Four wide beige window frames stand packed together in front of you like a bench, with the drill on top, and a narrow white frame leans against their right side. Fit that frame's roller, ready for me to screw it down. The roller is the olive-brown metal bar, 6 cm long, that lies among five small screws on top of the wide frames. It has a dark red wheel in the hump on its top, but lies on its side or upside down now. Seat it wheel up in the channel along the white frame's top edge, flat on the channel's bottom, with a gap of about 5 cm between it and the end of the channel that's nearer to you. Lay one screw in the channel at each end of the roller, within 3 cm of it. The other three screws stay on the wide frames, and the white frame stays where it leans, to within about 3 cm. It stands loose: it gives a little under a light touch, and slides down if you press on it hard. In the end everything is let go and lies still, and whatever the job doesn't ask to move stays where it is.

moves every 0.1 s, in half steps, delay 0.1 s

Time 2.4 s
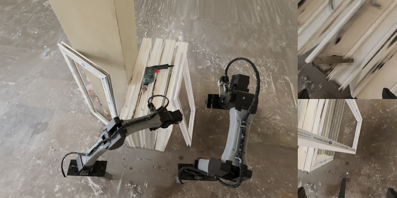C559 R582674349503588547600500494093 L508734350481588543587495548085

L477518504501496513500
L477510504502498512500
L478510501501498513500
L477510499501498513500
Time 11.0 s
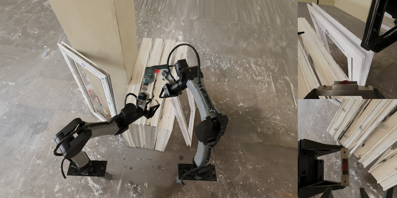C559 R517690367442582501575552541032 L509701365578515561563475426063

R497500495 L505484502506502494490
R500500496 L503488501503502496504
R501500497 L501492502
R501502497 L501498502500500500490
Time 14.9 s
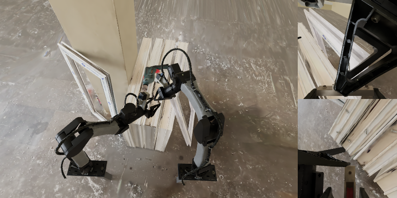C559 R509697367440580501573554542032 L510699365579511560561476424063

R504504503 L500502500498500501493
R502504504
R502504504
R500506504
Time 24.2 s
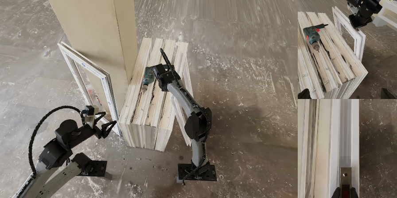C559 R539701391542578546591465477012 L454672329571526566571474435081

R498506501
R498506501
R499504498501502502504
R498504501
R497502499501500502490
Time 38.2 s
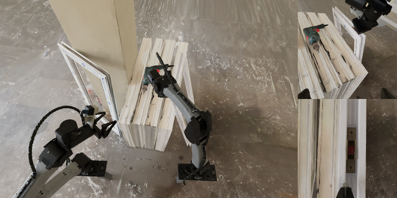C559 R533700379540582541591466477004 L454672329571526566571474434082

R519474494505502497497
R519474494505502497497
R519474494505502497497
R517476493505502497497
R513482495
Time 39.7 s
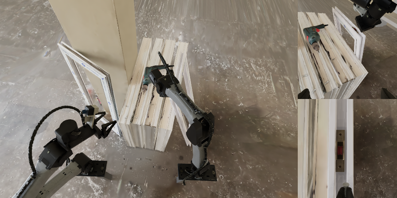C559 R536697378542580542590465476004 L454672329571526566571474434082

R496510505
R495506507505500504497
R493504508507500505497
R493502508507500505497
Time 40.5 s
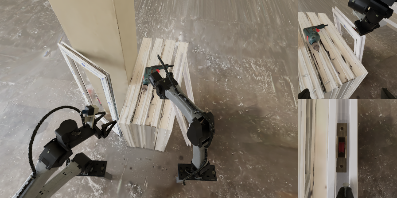C559 R536701377543580541590464476004 L454672329571526566571474434082

R494498506
R494498506
R494498506
R496498505
R496498502
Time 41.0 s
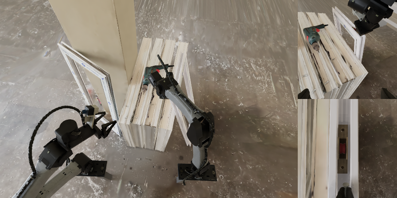C559 R536701378543580542590465476004 L454672329571526566571474434082

hold
hold
hold
R498498501501500502514
R498498501501500502508
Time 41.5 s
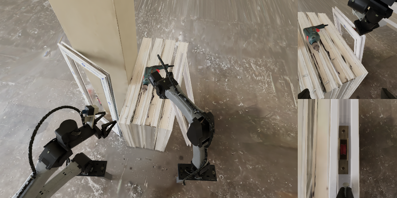C559 R536701378542580542590465476005 L454672329571526566571474434082

R497500499501500502505
R499500498
hold
hold
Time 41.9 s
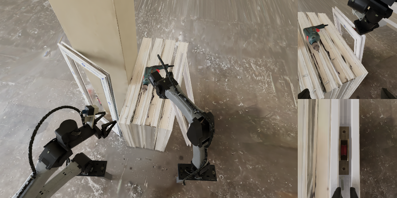C559 R535701378542580543591465475012 L454672329571526566571474434082

hold
R496492497
R492484498
R481462499496490500500
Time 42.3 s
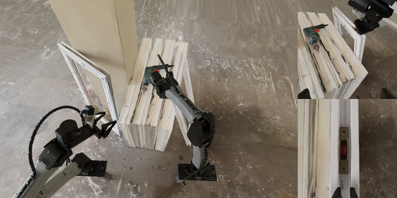C559 R535700378542580543591466475012 L454672329571526566571474434082

R471446498494482501500
R467462498487464501500
R464494492479448495500
R460520490474436494500
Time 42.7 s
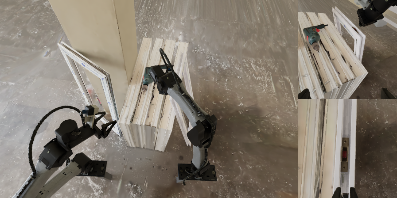C559 R533690379536580548593471478012 L454672329571526566571474434082

R457518492477430499500
R450512496481428503509
R446510498483426507509
R441520496485426506506
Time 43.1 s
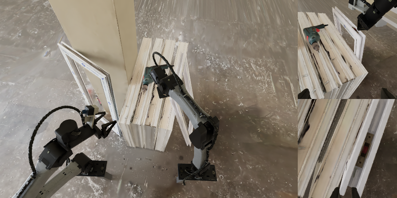C559 R528693377523586546594469511015 L454672329571526566571474434082

R438530495484426509500
R434536493484426509500
R430538493485426510500
R424544491487426509500
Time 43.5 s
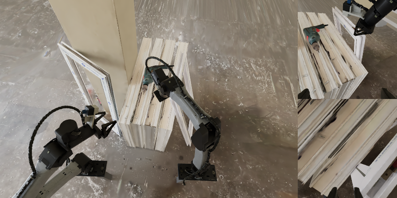C559 R521697375505591542586474545021 L454672329571526566571474434082

R420550487487426509500
R412560482487426509500
R409572479485426510500
R397588474482424510500
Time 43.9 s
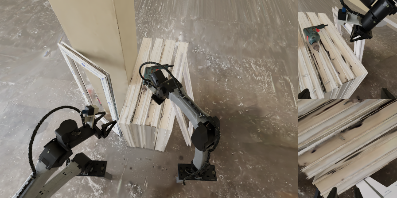C559 R513703373490593535567481571021 L454672329571526566571474435082

R391602471480424509500
R388614466480424509500
R387618460480424509500
R391614459482430510500
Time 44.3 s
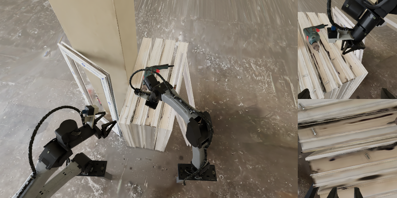C559 R499716369476595520536490593021 L454672329571526566571474435082

R396608459482434510500
R411594467487446509500
R424582473489456508500
R439562484493470508500
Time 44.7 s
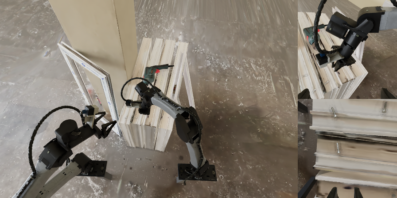C559 R487731363471596505511498599021 L454672329571526566571474435082

R449550489496478509500
R461540492495486507500
R468534492494490506500
R476532490493492504500
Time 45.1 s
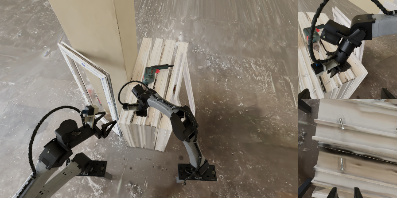C559 R481737363468595502501498600021 L454672329571526566571474435082

R480528488495492503500
R480524488495492503500
R483526486492492502500
R484526484491494500500
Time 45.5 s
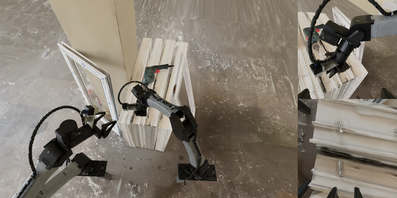C559 R480738363468595502500498600021 L454672329571526566571474435082

R485526485491494500500
R488522486493494499500
R491512491496496500500
R495500498
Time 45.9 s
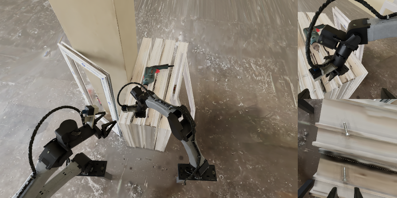C559 R479741361468595498498501600021 L454672329571526566571474435082

R498494501
hold
R505504497
R505504497
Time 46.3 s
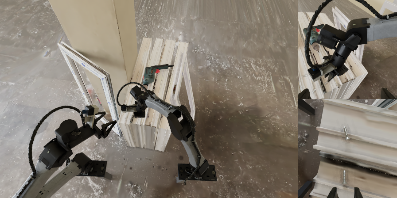C559 R478740362467594498497501600021 L454672329571526566571474435082

R504504498
R504502498
R504502498
hold
hold
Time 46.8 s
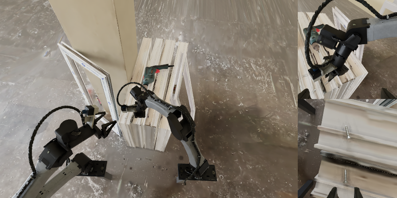C559 R478740361467594498497501600021 L454672329571526566571474435082

hold
R497514499500498500500
R495524498
R492530498500494500500
R492532498500494500500
R492526498501494502500
R491522496501494502500
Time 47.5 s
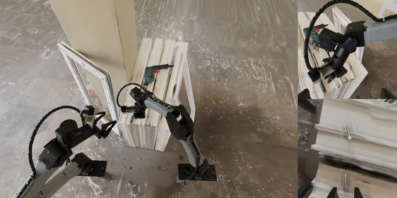C559 R478744361468595496496502600021 L454672329571526566571474435082

R489520497502494504500
R487522498502494504500
R489522497501494502500
R492516498
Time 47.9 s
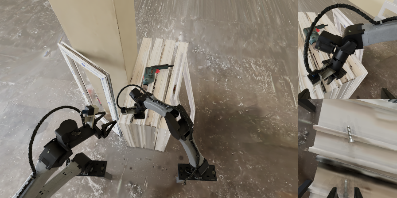C559 R477746361468595496494502600021 L454672329571526566571474435082

R494510497
R495506498
R493506499
R495506498
R495506498
R495506498
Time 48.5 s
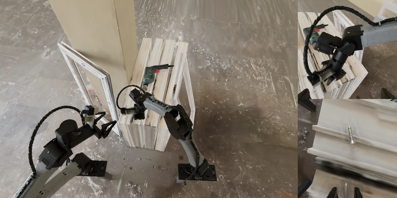C559 R477747361468595496492502600021 L454672329571526566571474435082

R496506497
R498506496
R500506496
R502506495
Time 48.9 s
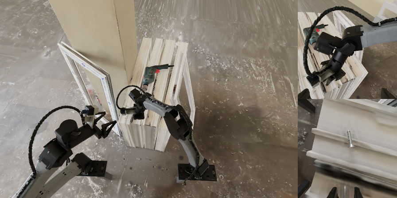C559 R476747361467594497492501600021 L454672329571526566571474435082

R503506496
R503506496
R503506496499500498479
R503506496499500498479
R505506497499502498493
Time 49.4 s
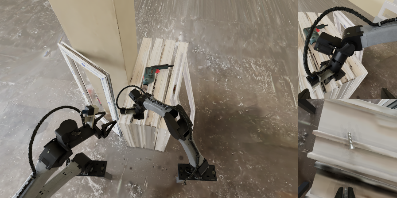C559 R476747361466594496492501600006 L454672329571526566571474435082

R506506499
R506506499
R506506499
R508472498
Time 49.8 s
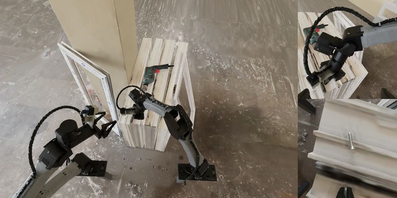C559 R476747361466594496491501600004 L454672329571526566571474435082

R509436500
R509436500
R503438505
R499448510506502503496
R497450511506502503496
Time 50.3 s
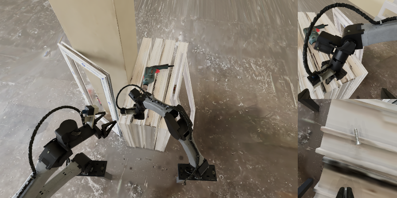C559 R477746359469595493492504600004 L454672329571526566571474435082

R494450515507502505496
R495450516508502507496
R495454516508502507496
R498462513507502505496
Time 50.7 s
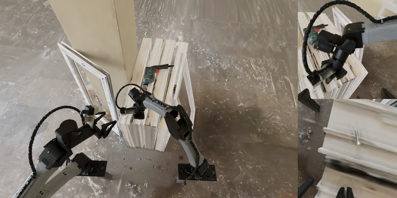C559 R477744359469595493491504600004 L454672329571526566571474435082

R498470513506502503496
R500482509
R503496505
R503504501
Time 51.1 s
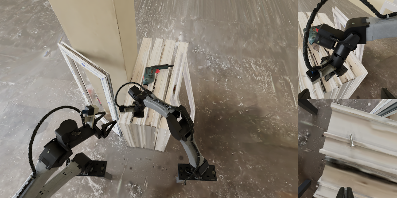C559 R476739360466594496491501600004 L454672329571526566571474435082

R503506501
R502504499
R502504499
R502504499
R502504499
R502504499
R501504497
R501504497
R510494506502506499496
R521486514502514499496
R540464528506528499496
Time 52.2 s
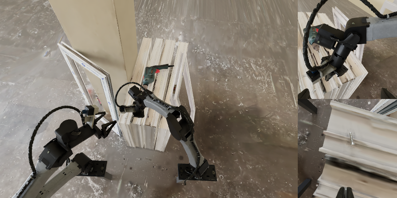C559 R476739360468595497492501600004 L454672329571526566571474435082

R556444544512540500496
R572424561518554499496
R578416571521564500496
R582416574522568499496
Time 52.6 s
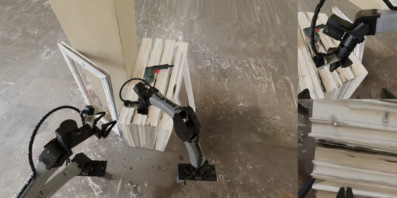C559 R485731366469595507511496599004 L454672329571526566571474435082

R583422573521572497496
R587428571520572496496
R588432568520574496496
R585428567521574497496
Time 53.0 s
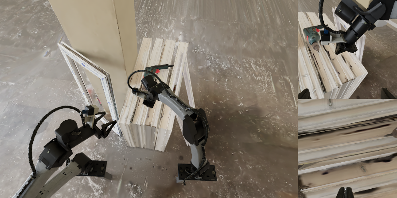C559 R498718376476593527543486589004 L454672329571526566571474435082

R584420570524574498496
R583416568524574498496
R584420566526574497496
R586428560526576497496
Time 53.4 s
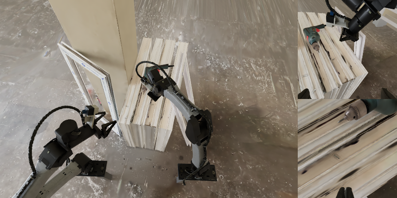C559 R509708385489590542570477568004 L454672329571526566571474435082

R584440554523576496496
R583450552523576496496
R582462553522576495496
R577484549518578492496
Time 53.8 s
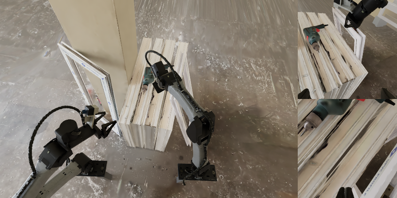C559 R520695392505584554589471536004 L454672329571526566571474435082

R575498545516578491496
R568506536514574492496
R565506526514568492496
R568516524514558492496
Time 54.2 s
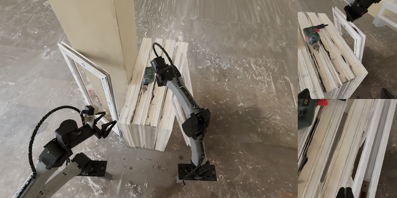C559 R528692398525579555595469502004 L454672329571526566571474435082

R573526524511550492496
R568532524510536492496
R560538526505524493496
R543536524503514494496
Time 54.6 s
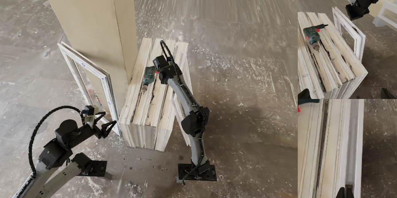C559 R537694400538577551593468481004 L454672329571526566571474435082

R528514526509508495496
R515500524511506496496
R509494520510504497496
R510490518510504497496
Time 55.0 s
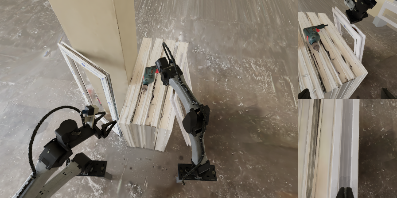C559 R541698401540578549592466479004 L454672329571526566571474435082

R510490518510504497496
R510490518510504497496
R509492513510504497496
R508494510505502497496
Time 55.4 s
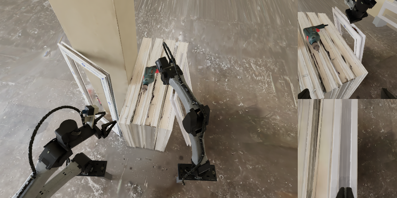C559 R541697402541576550591466477004 L454672329571526566571474435082

R505498504
hold
hold
hold
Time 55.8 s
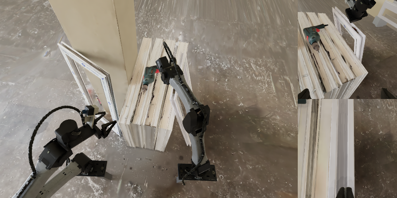C559 R542697403542575551591466475004 L454672329571526566571474435082

hold
R499508498
R499514498
R499518498
R499510498
R500504500
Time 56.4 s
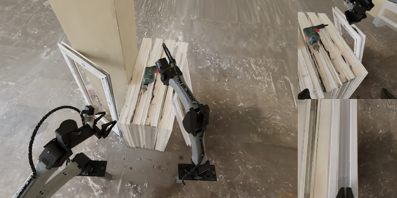C559 R542700403543575550590465476004 L454672329571526566571474435082

R499504498
hold
hold
R498490501
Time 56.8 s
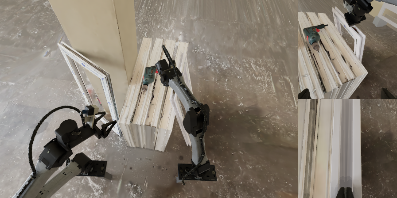C559 R542702403543575550590465476004 L454672329571526566571474435082

R499490498
R499492498
R499496498
hold
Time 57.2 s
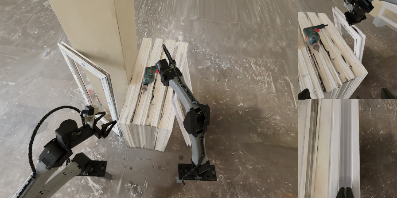C559 R542701403542575551591466476004 L454672329571526566571474435082

hold
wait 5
R499502498500500500514
R499502498500500500507
hold
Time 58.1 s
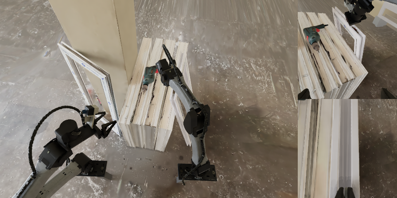C559 R542701403542575551591466476010 L454672329571526566571474435082

hold
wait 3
R494486497
R487472493
R471448455498502501540
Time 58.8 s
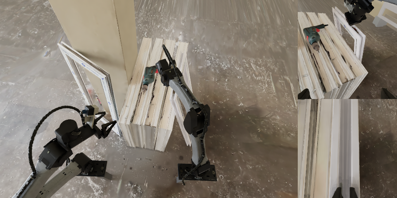C559 R542701403542575551591465476011 L454672329571526566571474435082

R452432417498502501540
R439442376493502499540
R443444354493502499540
R464456364494506497533
